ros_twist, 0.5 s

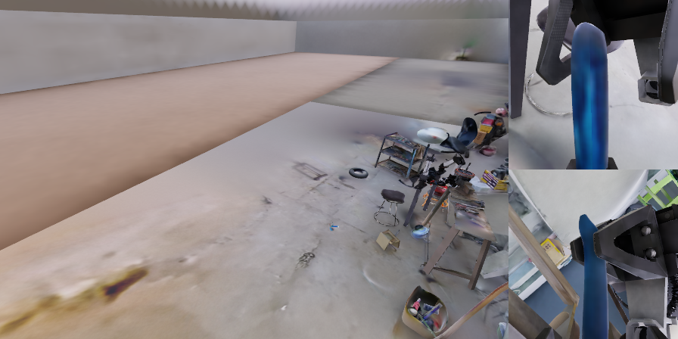R 60 10 668, 76 57 -31, -26 71 66, 59. L 72 53 622, -62 -69 -37, -78 50 37, 16. Camera 933 -3725 2513, -70 52 -49, 59 80 0

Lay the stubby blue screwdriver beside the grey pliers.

right_twist: {linear: {x: 0.001, y: -0.001, z: -0.001}, angular: {x: 0.00, y: 0.00, z: 0.00}}
right_gripper: {position: 0.000}
left_twist: {linear: {x: -0.001, y: 0.000, z: 0.001}, angular: {x: 0.00, y: 0.01, z: 0.00}}
left_gripper: {position: 0.000}
